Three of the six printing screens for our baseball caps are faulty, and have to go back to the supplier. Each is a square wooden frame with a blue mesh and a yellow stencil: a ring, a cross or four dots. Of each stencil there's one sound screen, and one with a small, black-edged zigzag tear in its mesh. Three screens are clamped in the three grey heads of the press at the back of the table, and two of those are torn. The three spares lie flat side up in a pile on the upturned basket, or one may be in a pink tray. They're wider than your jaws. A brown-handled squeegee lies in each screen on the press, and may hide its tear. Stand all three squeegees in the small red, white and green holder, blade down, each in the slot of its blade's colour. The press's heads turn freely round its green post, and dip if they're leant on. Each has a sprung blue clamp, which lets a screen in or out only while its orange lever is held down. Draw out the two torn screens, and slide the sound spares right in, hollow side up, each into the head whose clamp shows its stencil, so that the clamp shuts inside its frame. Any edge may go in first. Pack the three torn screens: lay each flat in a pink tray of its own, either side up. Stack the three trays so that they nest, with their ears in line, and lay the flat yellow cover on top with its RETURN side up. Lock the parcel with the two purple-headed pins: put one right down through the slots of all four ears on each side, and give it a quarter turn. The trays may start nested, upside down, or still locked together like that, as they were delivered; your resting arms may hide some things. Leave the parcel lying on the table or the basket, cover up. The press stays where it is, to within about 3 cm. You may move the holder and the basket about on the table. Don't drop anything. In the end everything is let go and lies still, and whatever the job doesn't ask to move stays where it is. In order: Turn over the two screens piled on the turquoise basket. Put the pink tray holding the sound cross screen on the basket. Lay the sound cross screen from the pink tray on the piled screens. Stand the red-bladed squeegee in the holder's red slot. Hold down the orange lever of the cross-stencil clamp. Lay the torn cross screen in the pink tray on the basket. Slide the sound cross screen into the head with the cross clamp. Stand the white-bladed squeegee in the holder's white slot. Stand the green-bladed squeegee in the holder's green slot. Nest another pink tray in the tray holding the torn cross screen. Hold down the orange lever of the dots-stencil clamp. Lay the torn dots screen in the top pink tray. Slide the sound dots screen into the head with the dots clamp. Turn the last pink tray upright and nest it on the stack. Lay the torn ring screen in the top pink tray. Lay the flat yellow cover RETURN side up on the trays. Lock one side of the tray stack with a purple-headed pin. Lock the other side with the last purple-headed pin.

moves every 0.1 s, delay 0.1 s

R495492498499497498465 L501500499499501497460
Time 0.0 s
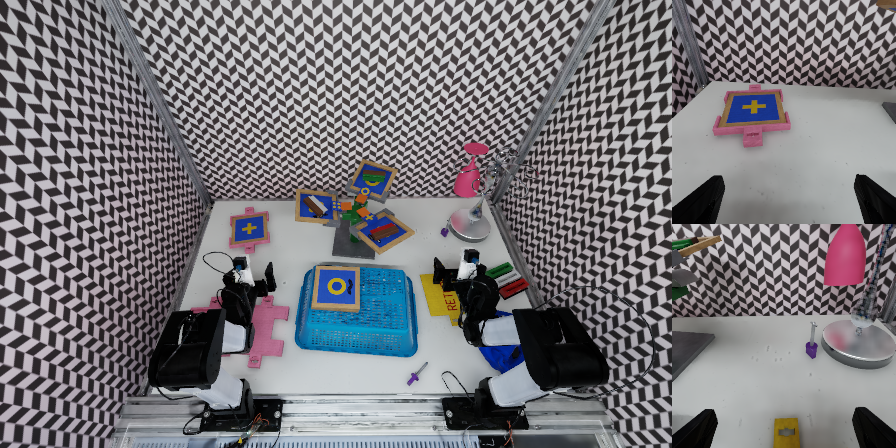C551 R586698377495521598600503505095 L435701374499520598600495502095

R491484497497494497465 L502500498497503495460
R485470495496491494482 L506499496495505491474
R481461495494487492500 L508497496495507487495
R479469494492487492500 L509497496494507486500
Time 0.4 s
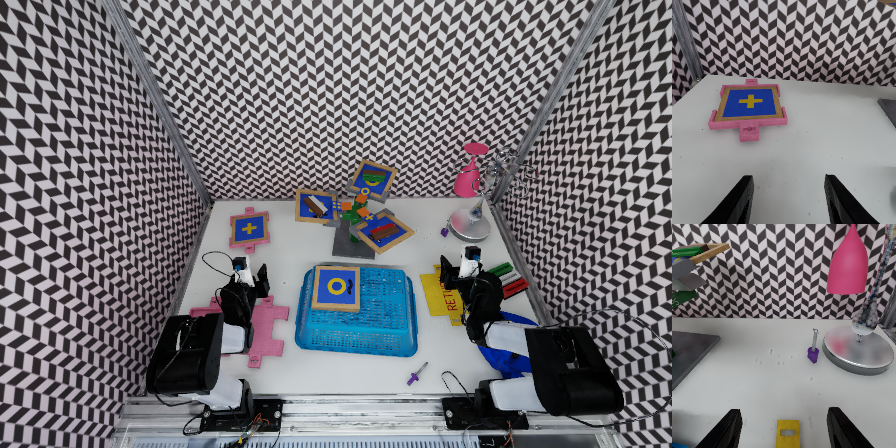C551 R584688376491520598600499510060 L436701373503524597599489500050

R477478491487485491500 L510500496493508485500
R475486488484484490500 L512498497492509484500
R476486487484484490500 L511497498493509484500
R474480486486483490500 L512496497493510483500
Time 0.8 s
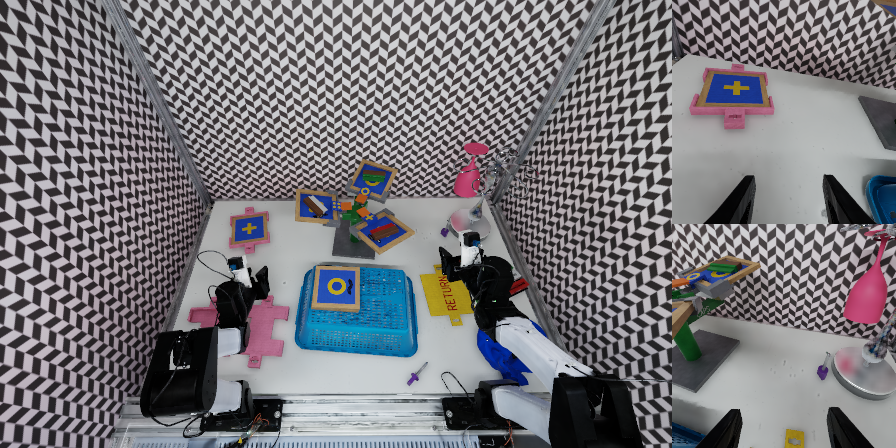C551 R579676375481528594597492523060 L438701371513530595597476495050

R473478484486482489500 L513497496492510482500
R476483485487484490500 L513496496493510484500
R475480483487483489500 L514493496493510483500
R473479482487481489500 L515493495493511481500
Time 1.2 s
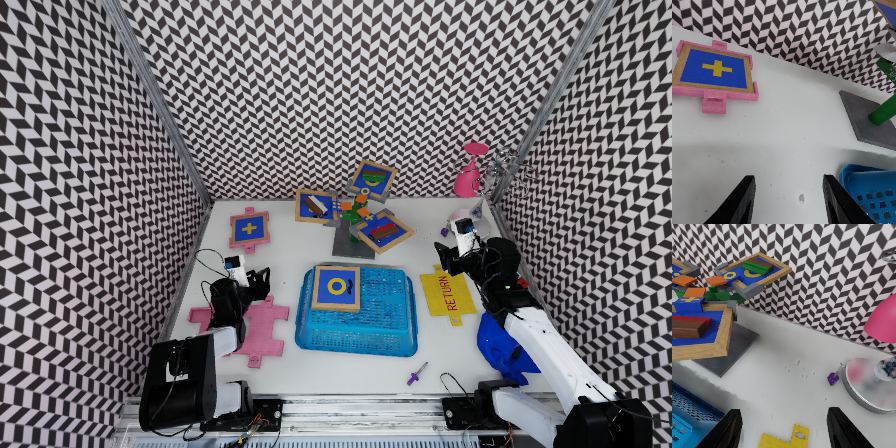C551 R572667373471539587592485537060 L441703370525535590591460491050

R478484484489484491500 L512492496495509484500
R476487484488483490500 L513492496494510483500
R474492481486482489500 L515491495493511481500
R470490481485479487500 L515489495492513479500
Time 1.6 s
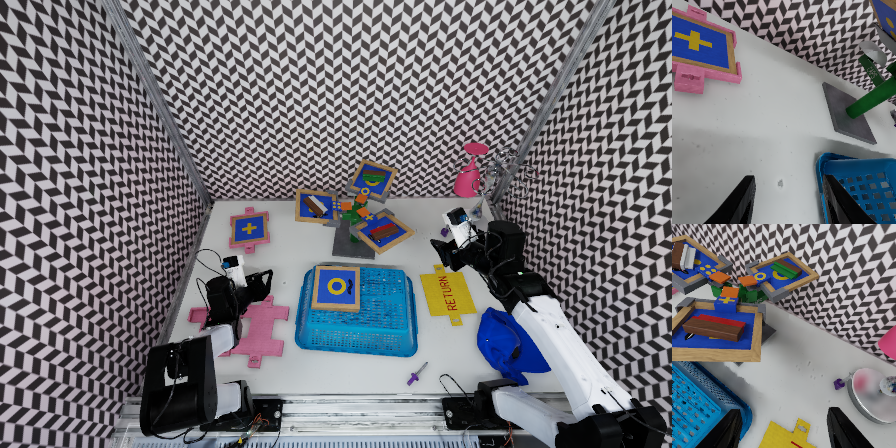C551 R565659370463550578583481552060 L444703368537537585583445488050

R469487479486478487500 L517490493491513477500
R470494477485477486500 L518492492490514477500
R470502476484477486500 L519495490489514476500
R471509475484477486500 L518495490489514476500
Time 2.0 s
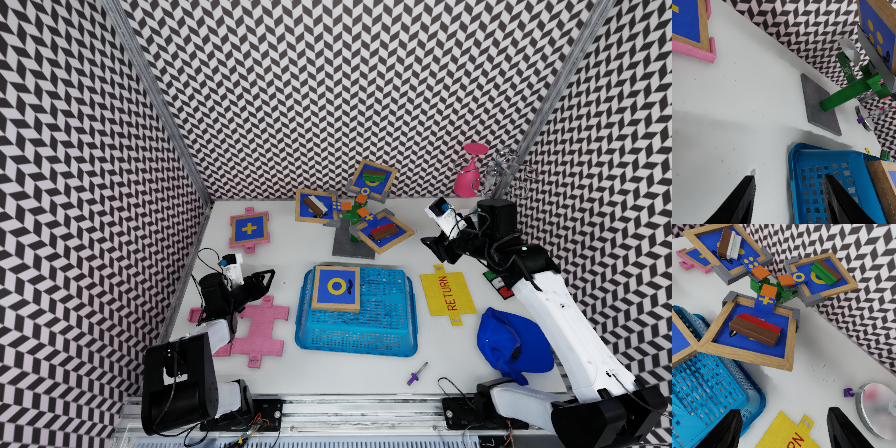C551 R556653367455562564568477570060 L448702366553535577568428486050

R472513474484477486500 L517493490489514475500
R473517474484477486500 L517491491490514475500
R473519475485478486500 L516490491490515475500
R474524475485478487500 L516489491491515476500
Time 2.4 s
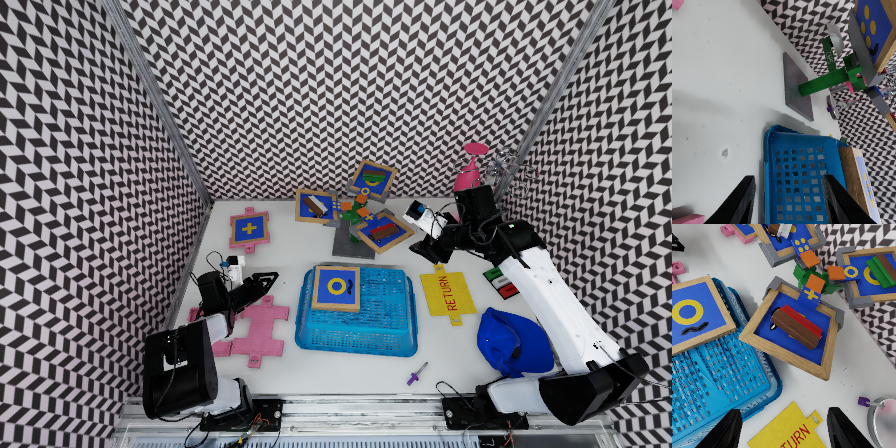C551 R548655364453574547550478584060 L452702363566531568551414490050

R474527475486478487500 L515487491492514476500
R476531477486478486500 L516486490492514476500
R476533478487478486500 L516486490492515476500
R477535479487479486500 L515486491493514477500
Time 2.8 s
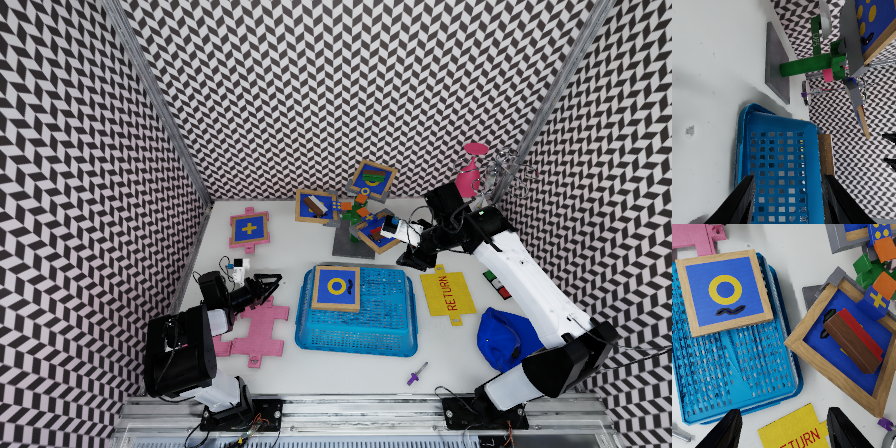C551 R537665358456586524525486596060 L457702360581520555526403498050

R480536480488480487500 L513486492494513479500
R487526484491485490500 L510486493497511484500
R490522486493487491500 L508487492499509489500
R491518487494489493500 L506488493501507493500
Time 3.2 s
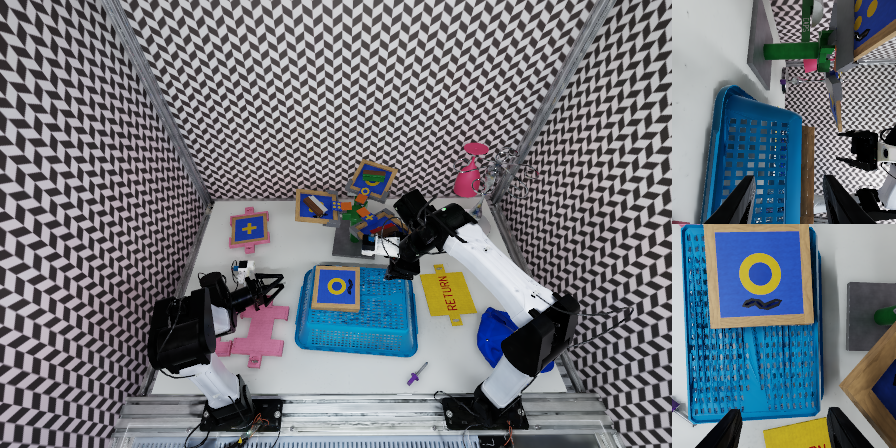C551 R531675354463593508508494600060 L459701360587509548508400504050

R490517488494489493500 L506491493501506494500
R491517489494491494500 L505495494500505495500
R494514490495493495500 L505496494500505496500
R496511491496495496500 L504495495501504498500
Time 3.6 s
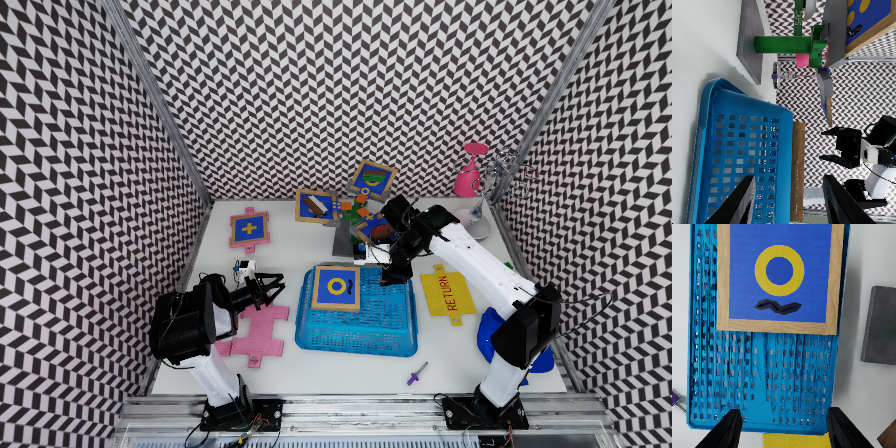C551 R527680352467594502499497600060 L460699359589505546504400504050

R497509491496496496500 L504496495502504499500
R498511491496496496500 L504498495501504499500
R498512491496497497500 L504498495501504499500
R498512491496497497500 L503500496
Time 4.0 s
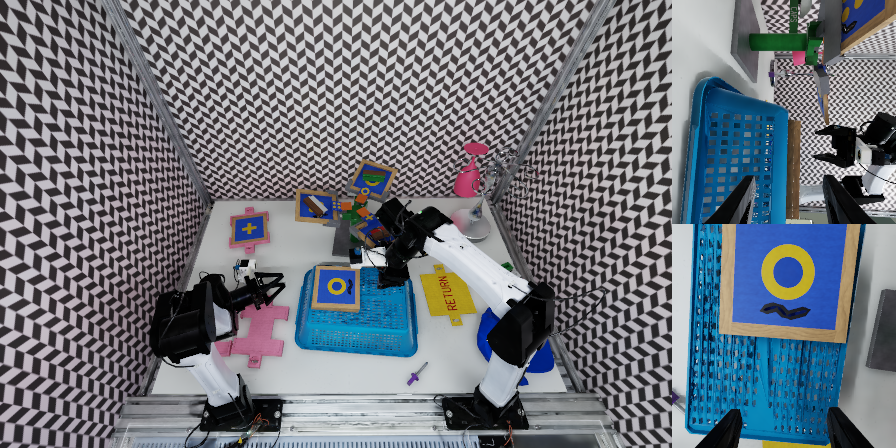C551 R526681351468595501496498600060 L460698359590504544503400503050

R498513491496497497500 L502500497
R499511492496497497500 L501501498
R500510493496498497500
R501509493496498497500
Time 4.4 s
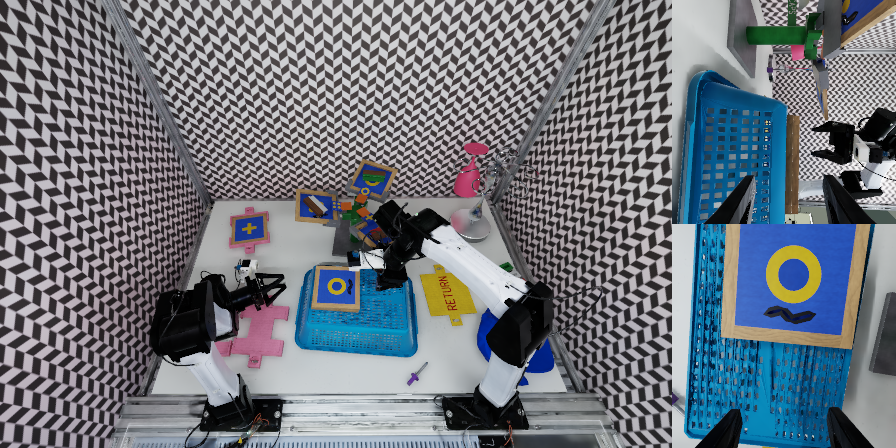C551 R525683351469595500495498600060 L461698358590503543503400502050

R501508493496499497500
R501508493496499498500
R501508493496499498500
R502507494497499498500
R501504495497499498500
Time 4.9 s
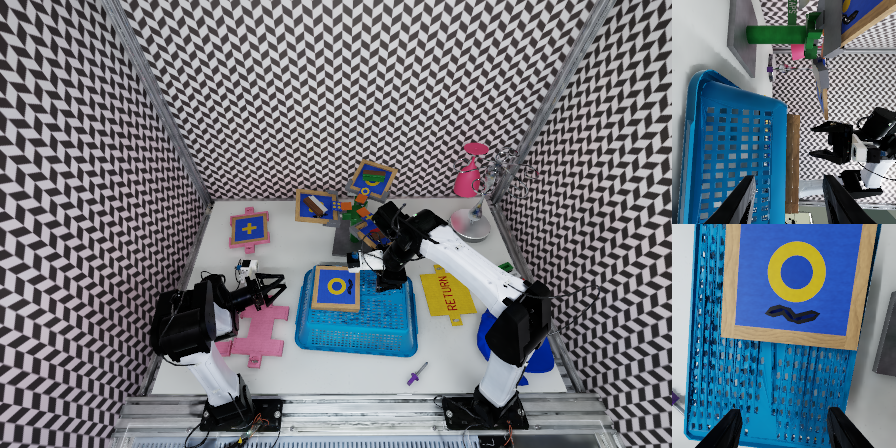C551 R525684350470595499494500600060 L461698358590503543502400502050

R501502496
R501500498
R500498499
R500497500
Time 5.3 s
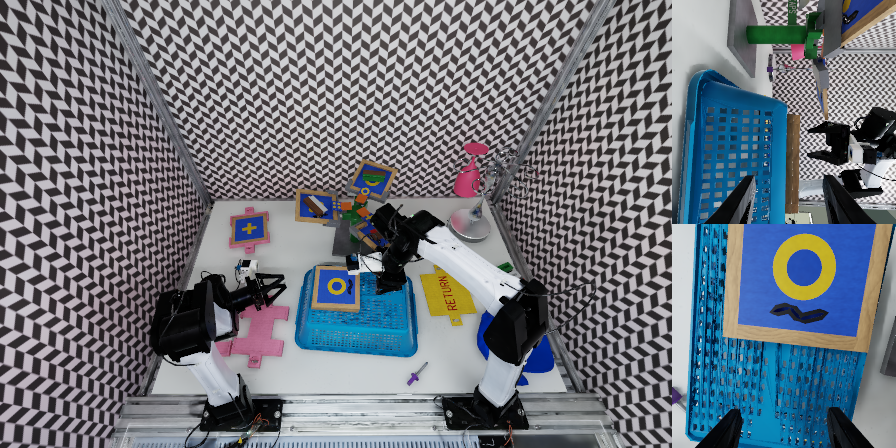C551 R525685349471596497493502600060 L461698358590503543502400503050

R500497501
R499497501
R499497501
R499497501
R499497501
R499498501
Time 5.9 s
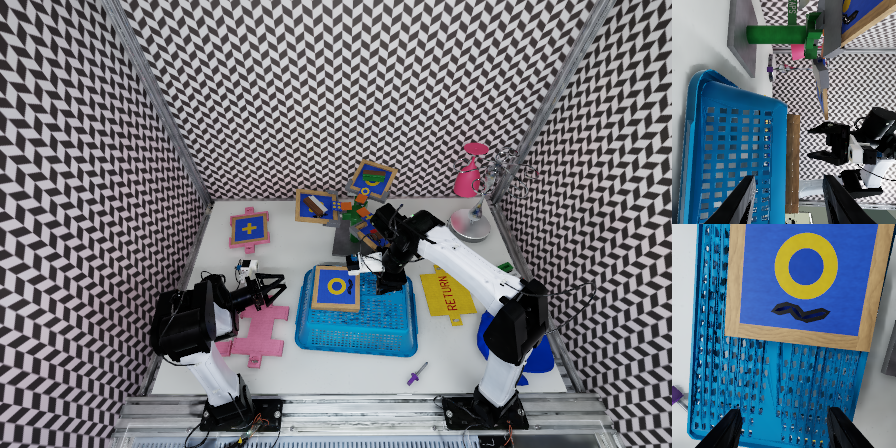C551 R525685349471596497493502600060 L461698358590503543502400503050

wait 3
R498501498500501501500
R497503497501502501500
R496505495500503500500
R496507493500504500500
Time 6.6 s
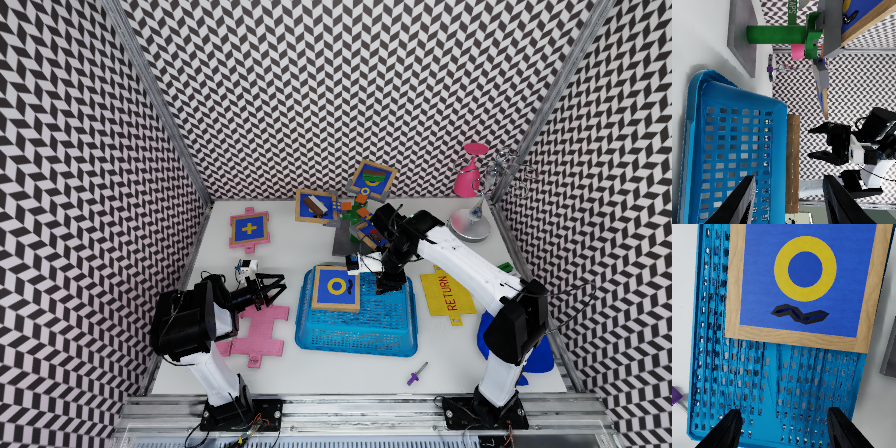C551 R524686349471596496493502600060 L461698358590503543502400503050

R496505493501504500500
R498504495501504501500
R498502498502504501500
R499502500503504501500
